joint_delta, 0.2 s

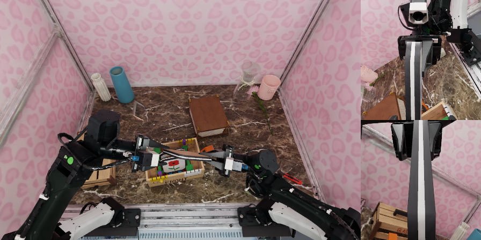R joints 40 48 21 47 -45 -17, 130 -43 327, 6 96 26, 85 -18 49, 12. L joints -34 56 81 -61 50 62, 107 76 393, 2 -93 -38, -84 19 -51, 43. Camera -136 20 940, 55 1 -83, -1 -100 -2

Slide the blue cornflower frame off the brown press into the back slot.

R500500500500500500488 L471502478549466464501
